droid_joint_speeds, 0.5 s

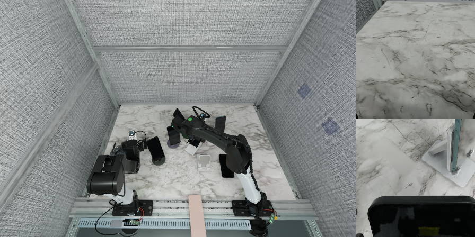R joints 48 127 115 -75 45 84, 386 -55 137, 55 -45 -70, -62 -79 2, 98. L joints 2 90 17 48 -13 -1, 367 350 66, 89 24 -40, 23 -97 -8, 98. Camera -127 67 876, 64 1 -77, 0 -100 -1

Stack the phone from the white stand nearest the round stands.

[0.00, 0.00, 0.00, 0.00, 0.00, 0.00, 0.61, 0.00, 0.00, 0.00, 0.00, 0.00, 0.00, 0.00]
